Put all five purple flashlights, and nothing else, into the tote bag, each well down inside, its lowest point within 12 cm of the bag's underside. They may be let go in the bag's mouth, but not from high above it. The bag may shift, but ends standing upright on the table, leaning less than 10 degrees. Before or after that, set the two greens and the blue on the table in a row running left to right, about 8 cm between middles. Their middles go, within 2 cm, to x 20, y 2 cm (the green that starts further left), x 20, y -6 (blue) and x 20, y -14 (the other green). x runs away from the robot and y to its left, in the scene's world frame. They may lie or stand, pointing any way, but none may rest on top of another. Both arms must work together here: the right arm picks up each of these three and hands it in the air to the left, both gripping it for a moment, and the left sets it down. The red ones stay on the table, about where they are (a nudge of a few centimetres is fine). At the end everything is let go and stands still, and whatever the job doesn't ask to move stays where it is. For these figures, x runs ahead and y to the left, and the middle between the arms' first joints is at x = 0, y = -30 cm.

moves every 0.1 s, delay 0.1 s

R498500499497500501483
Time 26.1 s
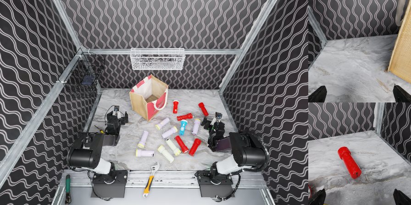C551 R608698375527528592595506470093 L442690385493528596599511504093

R495500498494501502483
R488499494488502504491
R481496492484503506500
R475499489479504508500
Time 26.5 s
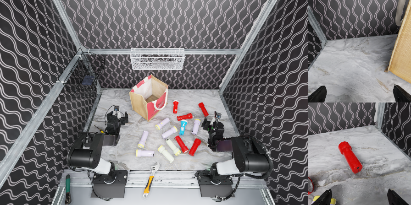C551 R606698373526535590595506471077 L442690385493528596599511504093

R475508483473505509500
R475518477469506508500
R476522472467507507500
R478521471468507507500
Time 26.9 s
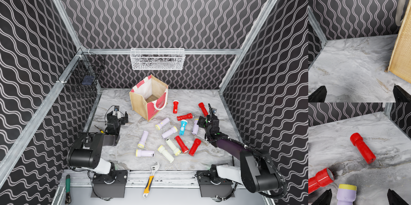C551 R595696372521554581595508470077 L442690385493528596599511504093

R480517472469508506500
R483517475470508505500
R484518476470507505500
R488517478470506505500
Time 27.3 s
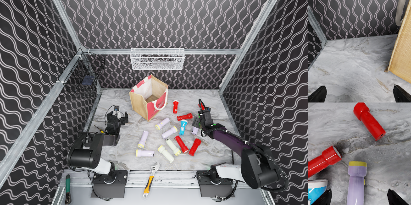C551 R587699367519576562593505465077 L442690385493528596599511504093

R489515480471504506500
R492520487475503505500
R497525491479502504500
R501529495486502503500
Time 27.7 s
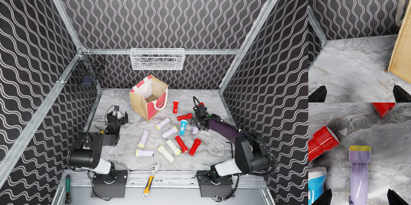C551 R583703365517589543592501461077 L442690385493528596599511504093

R504525499492502502500
R503518504497501501500
R502511505
R501511505
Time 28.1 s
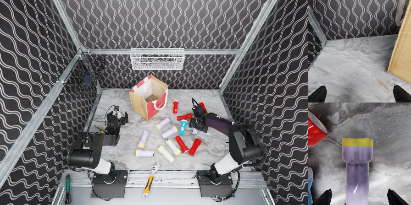C551 R583713365515594531592498460077 L442690385493528596599511504093

R502510505
R502511506
R503510505
R503508504
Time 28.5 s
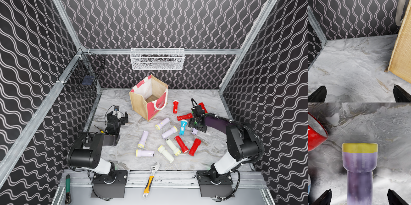C551 R583715366515594531592499460077 L442690385493528596599511504093

R502507505
R502507506
R502506505
R502503504
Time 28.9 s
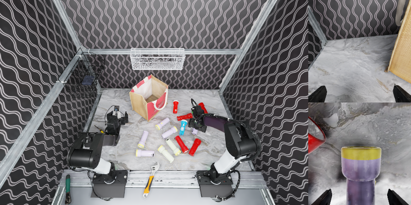C551 R584718367515594531592498460077 L442690385493528596599511504093

R501500504
R501499504
R501499503
R501499503
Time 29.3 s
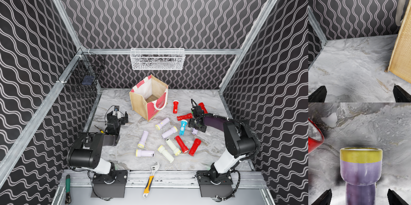C551 R584719368515594531592498460077 L442690385493528596599511504093

R500498503
R500498502
hold
hold
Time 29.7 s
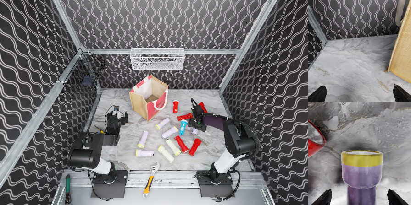C551 R584718369515594531592499460077 L442690385493528596599511504093

hold
R500501499500500500460
R500501499500500500460
R500501499500500500460
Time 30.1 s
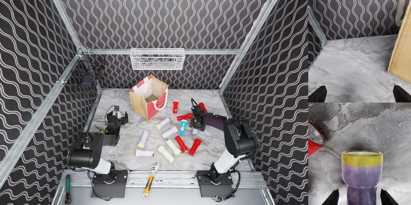C551 R584718369515594531592499460047 L442690385493528596599511504093

R500501499500500500463
R500501499500500500465
R500501499500500500465
R500501499500500500466
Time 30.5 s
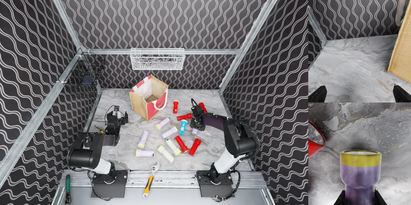C551 R584718369515594531592499460036 L442690385493528596599511504093

R500495499 L504501495497501500476
R500490499 L507502491495501500476
R494477502502500500490 L514503483488503501487
R487464504504499500490 L519503476482504502500
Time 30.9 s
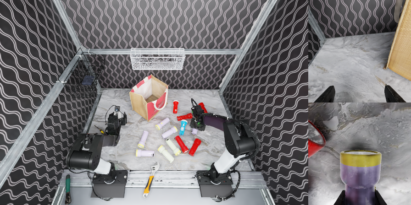C551 R584718368515594530592498460036 L443691384494531595599512502070

R488465506505500500490 L513504481484502501500
R481461510511499499490 L511507482483501502500
R477462510514498498490 L511511482481501502500
R474461510516498497490 L513509479481501502500
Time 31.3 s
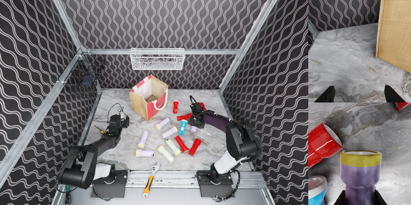C551 R580711370514593535593500462036 L449692377498545589599514496070

R472455514518498498490 L516503479482501501500
R473452519519499498490 L515502478482501501500
R473449521520500498490 L515504477481500502500
R481458517516501499490 L509503482486499502500
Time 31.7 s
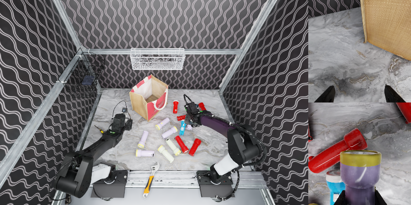C551 R570702373514588546595502468036 L455694371501560580598514488069

R481458516516501499490 L509502482486499502500
R479456516516500499490 L509501481486499501500
R472450518518499499490 L514498480485500501500
R478457515515500499490 L511496485489500501500
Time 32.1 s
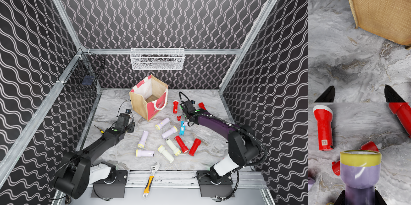C551 R563694376514582556596503472036 L460696365502572569598514484069

R480459514514500499490 L510499484487499501500
R480460514514500498490 L510503481485499502500
R474456515515499498490 L515503479483500502500
R478464513512500498490 L511501484487500502500
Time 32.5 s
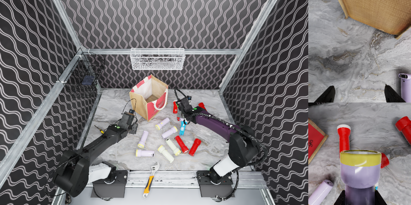C551 R555684380512575565597506476036 L465697360502580559597512480069

R479466513511500498490 L510501484487500501500
R479467513511499497490 L511502482485500501500
R474462514512498497490 L517501480483501501500
R479467511511498497490 L514499484487501500500
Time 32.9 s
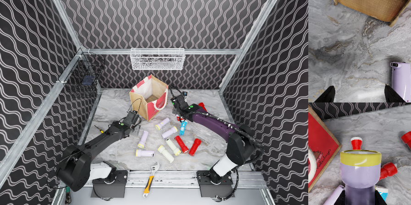C551 R547676384510569572598507480036 L469698356501588548596512477069

R479465511511498497490 L513500482486500500500
R478464512511498497490 L512501481484500500500
R472458514513497497490 L516501480482501500500
R478465511511498497490 L513500484486501500500
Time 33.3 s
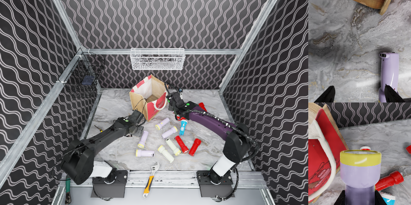C551 R540668388508563577599506484036 L474699352501593536596509473069

R479464510511498497490 L512500482485501500500
R477463512511497497490 L511500482484501500500
R471458514512496497490 L514500482482502500500
R477465510510497498490 L511499484485501500500
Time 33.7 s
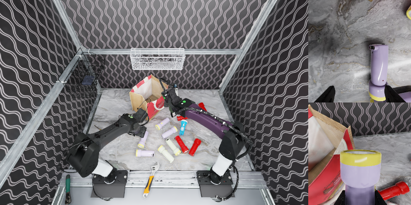C551 R532660391506556582599505490036 L478700348501597523595506470069

R478465509509496498490 L508499484488501500500
R477464510509496497490 L506499485490500501500
R471459513511494497490 L508498486491500501500
R476466508509496498490 L507498490493500500500
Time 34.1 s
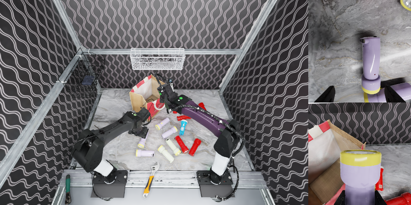C551 R525651395502551586600503496036 L481701345501599513595503468069

R476467508509495498490 L504497493495500500500
R475465511509494498490 L500496495497499500500
R470460514510492498490 L500496496
R476468508508493498490 L500496496
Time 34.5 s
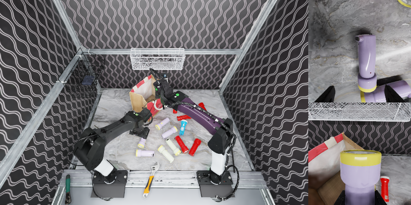C551 R517643400497545589600501502036 L482701344502599511595502467069

R473470509507490498490 L500496496
R469471511506487498490 L501496497
R464468515506484499490 L501497498
R465480521505480500490
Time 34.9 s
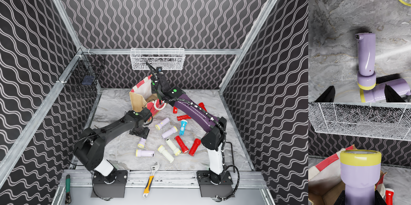C551 R509635404490539591599498511036 L483700343502600510595502468069

R468493526503476500490
R477501520501481500490
R484512521501488501490
R486519518502492502490
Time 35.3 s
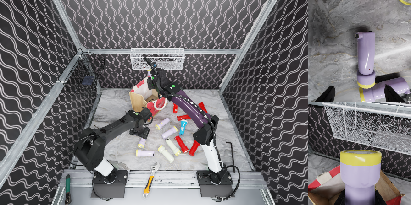C551 R502635412475539588596497529036 L482700343501600509595502468069

R485522520503494503490
R485515517504496504490
R486513518505497505490
R490511519506498505490
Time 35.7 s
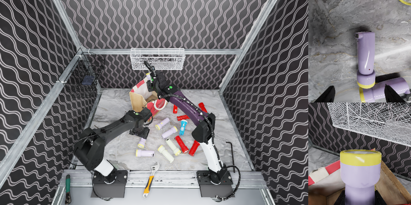C551 R499645416471543586594496534036 L483700343501600509595502468069

R491510519506499505490
R491509519506499505490
R490508516505499505490
R492502512505499505490
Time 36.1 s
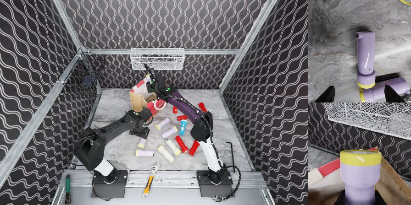C551 R498652421470542586594497534036 L483700343501600509595502468069

R492499510505499505490
R493497509505499504490
R493498509505499504490
R494500510505500504490
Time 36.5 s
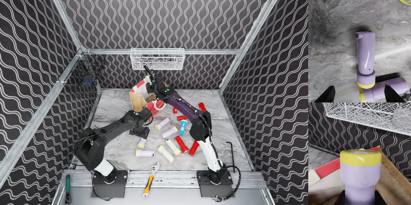C551 R497655422469541586594497535036 L483700343501600509595502468069

R494501510504500504490
R494501510504500504490
R495499508504500504490
R495494507505500504490
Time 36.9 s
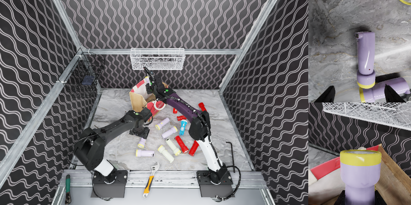C551 R497658424470542586594497535036 L483700343501600509595502468069

R496490505505499504490
R496489505505499504490
R496491504504500504490
R496491504504500504490
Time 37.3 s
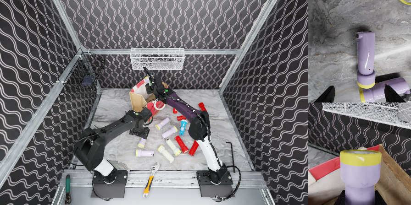C551 R496658424469541586594497535036 L483700343501600509595502468069

R497492504504500503490
R497495503503500503490
R498498502
hold
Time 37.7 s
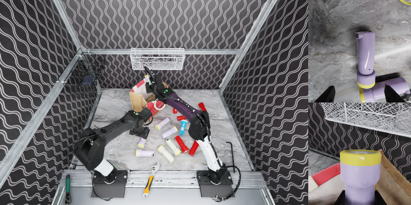C551 R496656425468537587594499535036 L483700343501600509595502468069

hold
R500502499
R500502499
hold
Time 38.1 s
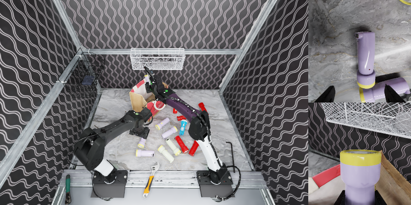C551 R495656426468536588594499535036 L483700343501600509595502468069

hold
hold
R500500499499500499525 L500508500
R500500499499500499525 L501515500
R500500499499500500522 L501527500
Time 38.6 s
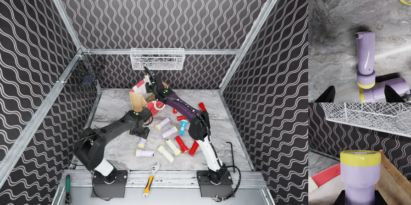C551 R495656426468536588594499535048 L483700343501600509595501468069

L500536499499501501500
L500533499
L501527501
L502522503
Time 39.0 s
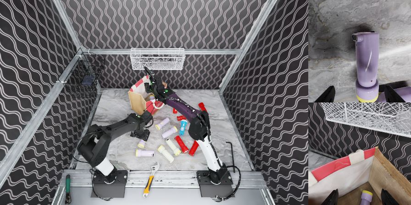C551 R495656426468536588594499535059 L483709343500600507595502468069

L501519502
L500519500
L499517499
L498516499
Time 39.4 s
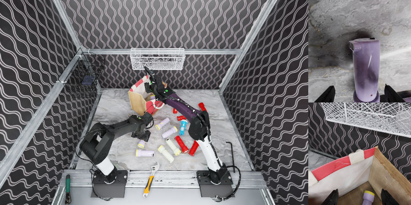C551 R495656425468537587594499535059 L484713344501600508595502468069

L498515499
L497513498
L497513497
L497513497
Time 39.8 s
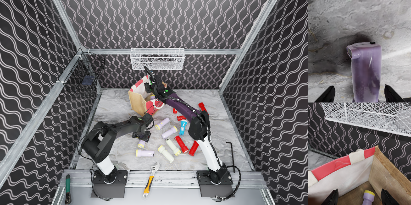C551 R495656425468537587594499535059 L484716345501600509595502468069

L496512497
L496510496
L496507496
L496506496
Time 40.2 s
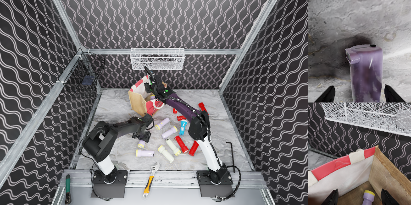C551 R495656425468537587594499535059 L484718345502600509595501468069

L495506495
L495506495
L496505496
L498503498
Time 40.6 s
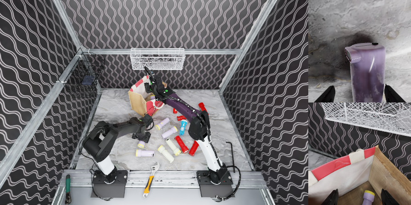C551 R495656425468537587594499535059 L484719344501600508595502468069

hold
hold
hold
hold
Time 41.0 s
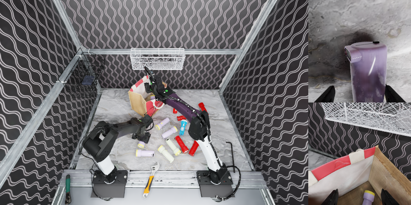C551 R495656425468537587594499535059 L484719344501600508595502467069

hold
L500500499499500500460
L500500499499500500460
L499500500500500500460
L499500500500500500465
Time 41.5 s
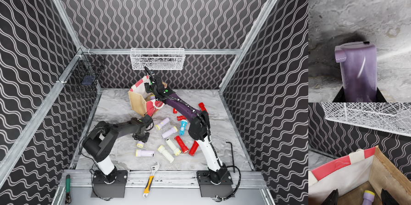C551 R495656425468537587594499535059 L484719344502600508594501467036

L499500500500500500465
L499500500500500500465
R502491496 L499495500
R504483492 L499489500
R510477481 L498478501
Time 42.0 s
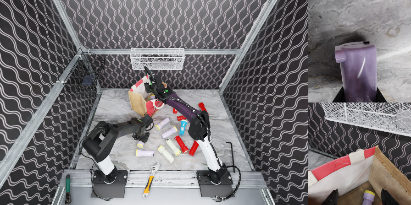C551 R495656425468537587594499535059 L484719344502600508594501467035

R518470470499501502500 L497466503
R523464464499501503500 L498459506
R524459460496503509500 L496450513503498494490
R522462459493505513500 L492447515504497491490
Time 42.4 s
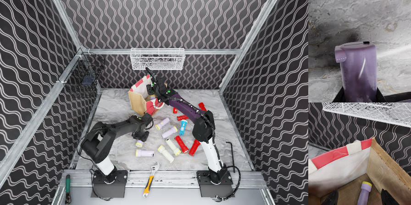C551 R500655420469541586594500534059 L483713344500600506594502467035

R517476465492504512500 L491457512503498491490
R517492463487505512510 L493459511504498486490
R519503460483505512510 L496460511504498480490
R522510456479506512505 L497455515506496475490
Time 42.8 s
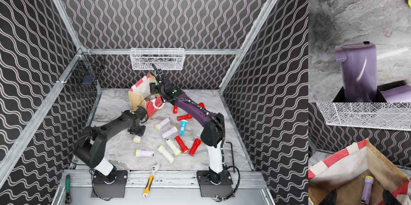C551 R506649411469544584595514528066 L479703347508599508596495471035

R523508454478507513500 L498450518508496472490
R523508455478508513500 L502446520510498472490
R523512456477509513500 L504444522511499471490
R518510466483506509500 L507453518510501478490
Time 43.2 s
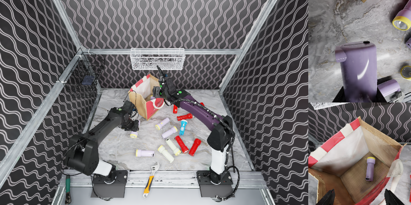C551 R511653401469556576594530516069 L474693352529595513594474479035

R517515469483506507500 L507452518511501479490
R518517470482507506500 L507448519512500478490
R518514473484507505500 L505450519512500480490
R518513473484507505500 L504445523514499480490
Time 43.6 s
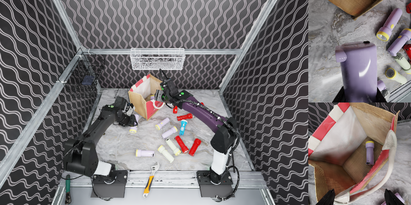C551 R514659394469567568592539504069 L473685357545588519589459481035

R519514473484508504500 L506442524515500480490
R520514474485508504500 L505441525515500481490
R520516476484508503500 L505439528517500482490
R519517477484508503500 L507439530517500482490
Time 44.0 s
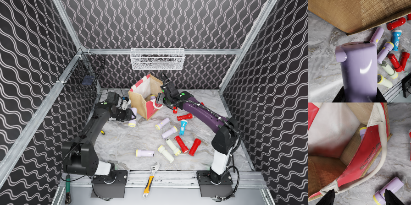C551 R516665388470575559590542492069 L472674363556578527583448481035

R518517478484509502500 L507439532517500483490
R515513481488506501500 L506451526514500486490
R514517481487507500500 L507452527515500488490
R514521481486507500500 L507451529515500489490
